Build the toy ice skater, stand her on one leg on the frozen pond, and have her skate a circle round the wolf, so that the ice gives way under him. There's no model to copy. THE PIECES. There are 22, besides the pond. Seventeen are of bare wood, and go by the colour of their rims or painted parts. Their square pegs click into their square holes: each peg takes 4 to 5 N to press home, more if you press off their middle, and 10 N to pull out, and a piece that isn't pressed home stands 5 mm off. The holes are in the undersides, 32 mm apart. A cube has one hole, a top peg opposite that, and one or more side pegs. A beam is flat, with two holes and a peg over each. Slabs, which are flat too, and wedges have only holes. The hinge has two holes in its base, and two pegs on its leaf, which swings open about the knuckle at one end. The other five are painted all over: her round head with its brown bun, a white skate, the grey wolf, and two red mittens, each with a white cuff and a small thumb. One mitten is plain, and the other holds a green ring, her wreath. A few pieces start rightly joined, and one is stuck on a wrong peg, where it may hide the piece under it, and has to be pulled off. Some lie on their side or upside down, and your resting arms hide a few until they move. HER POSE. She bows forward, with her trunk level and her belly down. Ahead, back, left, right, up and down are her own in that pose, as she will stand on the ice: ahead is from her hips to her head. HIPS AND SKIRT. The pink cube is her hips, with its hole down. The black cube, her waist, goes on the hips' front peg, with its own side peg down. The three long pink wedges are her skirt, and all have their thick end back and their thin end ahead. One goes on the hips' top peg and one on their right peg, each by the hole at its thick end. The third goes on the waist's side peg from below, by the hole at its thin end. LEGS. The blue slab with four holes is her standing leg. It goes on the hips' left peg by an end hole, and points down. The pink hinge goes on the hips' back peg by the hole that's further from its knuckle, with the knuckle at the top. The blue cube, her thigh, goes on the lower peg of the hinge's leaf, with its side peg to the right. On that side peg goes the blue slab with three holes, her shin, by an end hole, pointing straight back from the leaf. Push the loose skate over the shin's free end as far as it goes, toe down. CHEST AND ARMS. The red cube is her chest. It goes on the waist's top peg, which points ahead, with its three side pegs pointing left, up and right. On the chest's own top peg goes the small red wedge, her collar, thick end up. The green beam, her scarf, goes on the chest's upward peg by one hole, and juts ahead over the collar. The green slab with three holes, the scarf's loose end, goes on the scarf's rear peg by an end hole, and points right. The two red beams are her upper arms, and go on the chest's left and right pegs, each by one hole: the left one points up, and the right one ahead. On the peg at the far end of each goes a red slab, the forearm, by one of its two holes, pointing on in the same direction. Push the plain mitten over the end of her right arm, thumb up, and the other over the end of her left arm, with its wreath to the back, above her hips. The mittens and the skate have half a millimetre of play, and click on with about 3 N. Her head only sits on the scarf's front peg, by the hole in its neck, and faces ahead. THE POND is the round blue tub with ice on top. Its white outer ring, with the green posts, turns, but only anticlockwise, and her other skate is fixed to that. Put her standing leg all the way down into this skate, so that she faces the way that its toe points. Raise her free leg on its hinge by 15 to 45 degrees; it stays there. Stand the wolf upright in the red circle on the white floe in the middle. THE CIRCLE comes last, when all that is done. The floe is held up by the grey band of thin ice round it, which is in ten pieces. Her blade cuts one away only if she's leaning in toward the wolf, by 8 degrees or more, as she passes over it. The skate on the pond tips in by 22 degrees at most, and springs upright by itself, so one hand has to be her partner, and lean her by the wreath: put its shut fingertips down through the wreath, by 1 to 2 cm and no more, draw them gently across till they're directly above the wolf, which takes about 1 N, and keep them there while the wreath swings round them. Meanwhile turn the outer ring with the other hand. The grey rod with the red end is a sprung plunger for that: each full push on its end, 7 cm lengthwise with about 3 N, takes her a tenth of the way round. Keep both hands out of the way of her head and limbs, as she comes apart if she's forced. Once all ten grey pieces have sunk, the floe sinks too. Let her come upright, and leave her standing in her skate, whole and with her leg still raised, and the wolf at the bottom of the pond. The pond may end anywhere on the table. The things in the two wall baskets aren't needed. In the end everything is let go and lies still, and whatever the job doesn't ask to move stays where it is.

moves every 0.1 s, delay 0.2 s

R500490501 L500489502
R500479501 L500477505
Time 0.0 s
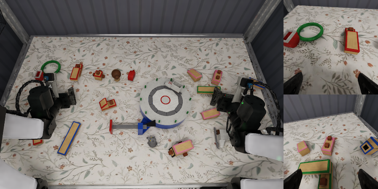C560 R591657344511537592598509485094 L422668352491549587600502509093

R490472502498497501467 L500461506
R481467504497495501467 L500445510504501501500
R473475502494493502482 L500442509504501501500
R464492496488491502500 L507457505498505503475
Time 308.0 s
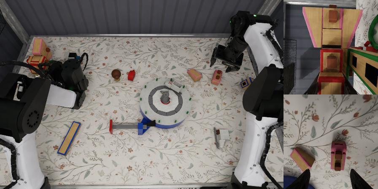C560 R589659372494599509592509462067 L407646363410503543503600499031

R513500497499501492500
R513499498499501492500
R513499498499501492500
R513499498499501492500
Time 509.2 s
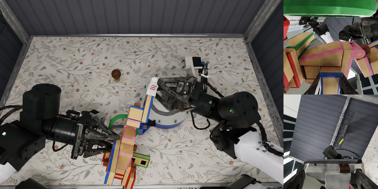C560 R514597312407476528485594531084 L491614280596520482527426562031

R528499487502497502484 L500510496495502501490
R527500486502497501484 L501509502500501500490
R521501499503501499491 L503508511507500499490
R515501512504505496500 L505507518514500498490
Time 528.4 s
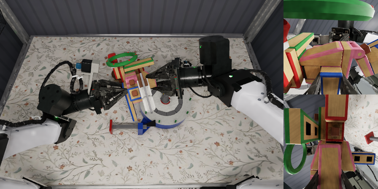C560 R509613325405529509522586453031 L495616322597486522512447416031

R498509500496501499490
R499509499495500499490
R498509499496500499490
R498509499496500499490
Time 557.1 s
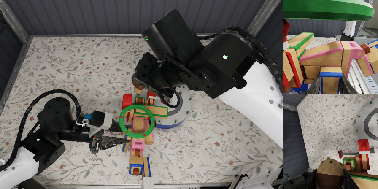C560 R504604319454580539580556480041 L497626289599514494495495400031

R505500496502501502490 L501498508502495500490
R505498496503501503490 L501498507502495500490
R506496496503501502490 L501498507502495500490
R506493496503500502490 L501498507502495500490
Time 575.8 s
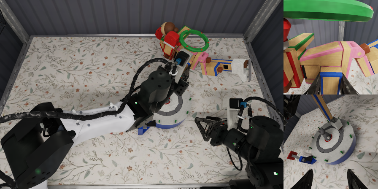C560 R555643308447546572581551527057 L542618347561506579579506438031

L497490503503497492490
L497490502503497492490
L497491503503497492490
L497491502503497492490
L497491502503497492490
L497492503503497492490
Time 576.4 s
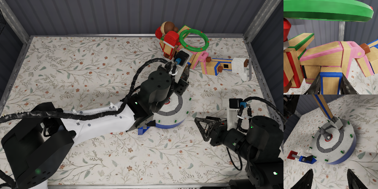C560 R555643308447546571581551528057 L542617347561505579579505439031

L497492503502497492490
L497492502502497493490
L497492502502497493490
L497492502502497493490
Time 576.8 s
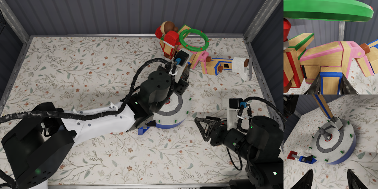C560 R555643308447546571581551527057 L542617347561504579579505439031

L497492502502497493490
L497492502502497493490
L497492502502497493490
L497492502502497493490
L497492502502497493490
L497494502502498495490
L498496501502499496490
L499498500502499498490
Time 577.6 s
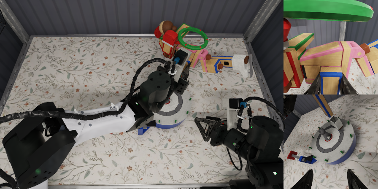C560 R555643308447546571581551527057 L541616348560501580580502440031

hold
hold
hold
hold
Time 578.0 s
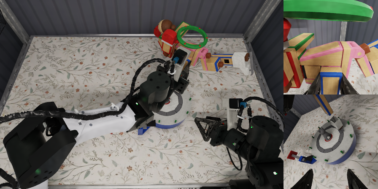C560 R555643308447546571581551527057 L541615348559500581581502441031

hold
hold
hold
hold
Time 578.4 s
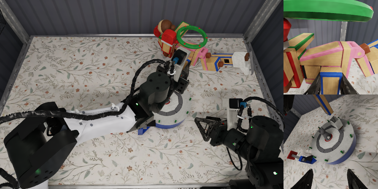C560 R555643308447546571581551527057 L541615348559499581581501441031

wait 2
L500502500
L500504500
L500506500
L500507500
L500507500
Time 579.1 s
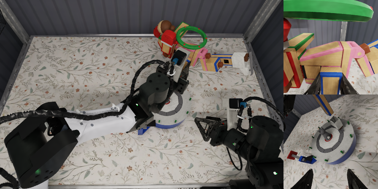C560 R555643308447546571581551527057 L541616348559499581581501441031

L500506500
L500505500500501499490
L500504500
L501504500
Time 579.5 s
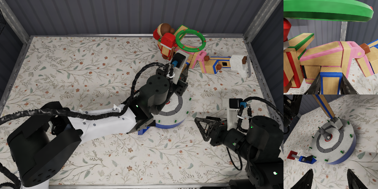C560 R555643308447546571581551527057 L541619348559499581581501441031

L501504500
L501505500
L500505500
L501503500
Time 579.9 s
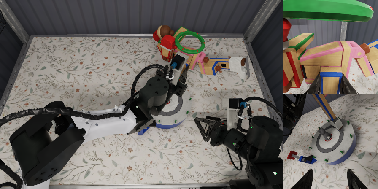C560 R555643308447546571581551527057 L541620348559499581581501441031

hold
hold
hold
hold
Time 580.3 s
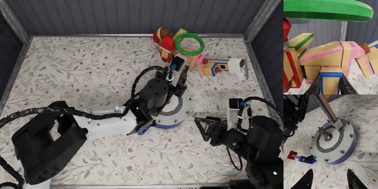C560 R555643308447546571581551527057 L541622348559499581581501441031

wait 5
L501501499
L501504499
L501509500
L500514500499500502490
L500520500498500504490
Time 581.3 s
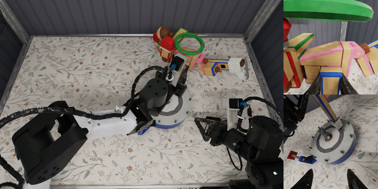C560 R555643308447546571581551527057 L541622348559498581581501441031

L500522499496500505490
L500524500496500506490
L500525500496500506490
L500526500496500506490
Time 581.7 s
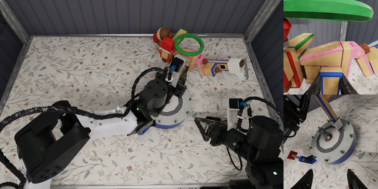C560 R555643308447546571581551527057 L541622348559498581581500441031

L500517500498500503490
L500508500500500500490
L500509500
L501509500
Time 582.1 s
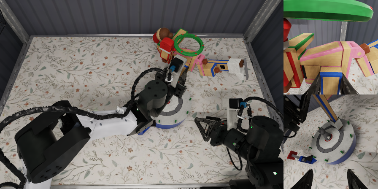C560 R555643308447546571581551527057 L541622348559497581581500441031

L501509500
L501509501
L501509501
L501509500
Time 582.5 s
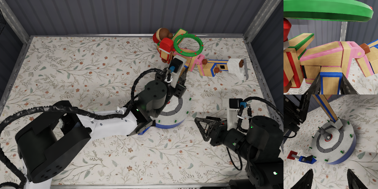C560 R555643308447546571581551527057 L541622348559496581581500441031

L501509500
L501509500
L500524501495499507490
L499538501492499513490
L497544502490499515490
L496550502489498516490
L493548505490497517490
L491546507491495517490
L495548503490497516490
L499549499489499516490
L504548495489501515490
L507547492488503513490
L501548498489501515490
L496549502490498517490
L498536501492499512490
L501523501494500508490
L501513500497500505490
L501504500499500502490
L501504501
L501504500
L501505501
L501505501
L501505500
L501505500
L501505500
L501505500
L501505500
L501504501
L501504501
L501504501
L501504501
L501504501
L501504501
L501504501
L501504501
L501504501
L501504501
L499519502496499507490
L496534503493498512490
L496536503492498512490
L494541504491497514490
L492547504491497516490
L492544506492496515490
L491541507493496515490
L493544504492497515490
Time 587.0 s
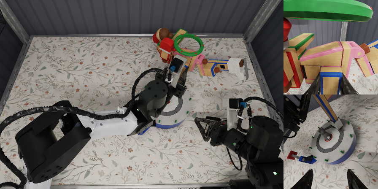C560 R555643308447546571581551527057 L541622348558497581581501442031

L494547502491498516490
L498548498490500515490
L502548495489502514490
L498547499490500515490
L492547504491497516490
L496534502493499511490
L503522497495501506490
L503513497497502503490
L502503498499501500490
L500503500
L500503500
L500504500
L500504500
L500504499
L500504499
L500504500
L500504500
L500504500
L500504500
L500504500
L501504499
L501504499
L501503499
L500503500
L500503499
L500504500
L501503499
L500503499
L501503499
L500503500
L500503500
L500504500
L501503499
L501503499
L500502499
L499500500
L499499500
L499497500500500501490
L499495499
L499494499
L499492499
L499490499
L499489499
L499488499
L499488498
L499488498
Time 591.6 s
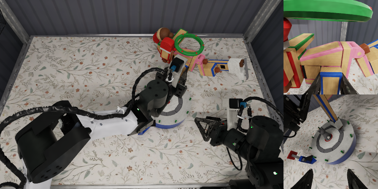C560 R555643308447546571581551527057 L541622348558498581581501442031

L498488498
L498488498
L498488498
L498488498
L498488499
L498487499
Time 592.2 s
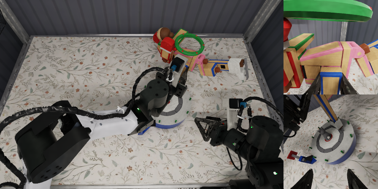C560 R555643308447546571581551527057 L542622348558499581581501442031

L497483499502499497490
L497483499502499497490
L497483499502499497490
L496483499502499497490
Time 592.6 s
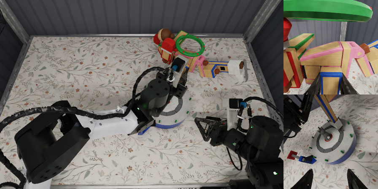C560 R555643308447546571581551527057 L542624348559501581581502441031

L496483499503499497490
L496483499503499497490
L496483499503499497490
L497483499503499497490
L496483499503499497490
L496483499503499497490
L496483499503499497490
L497483499503499497490
L497483499503499497490
L496483499503499497490
L496483499503499497490
L496483499503499497490
L496483499503499497490
L496483499503499497490
L497483499503499497490
L497484499503500497490
L497484499503500496490
L498484499503500496490
